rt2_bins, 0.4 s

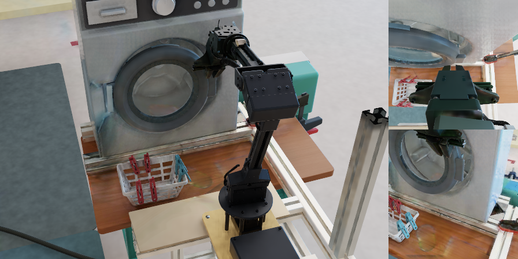R 290 -22 273, 53 1 -85, 1 -100 -1, 9. Camera -645 296 915, 74 -22 -63, -29 -96 0

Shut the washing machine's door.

0 117 118 131 128 126 129 2
